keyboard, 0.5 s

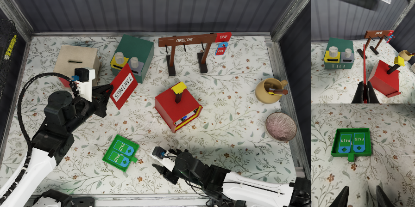R 19 860 152, -71 61 37, 47 0 89, 38. L -140 674 342, 56 29 78, 82 -33 -46, 4. Camera 928, 1 92 40, 100 -1 0

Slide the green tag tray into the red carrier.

R> a44 r7 s5 i1 q1 j1 L> x4
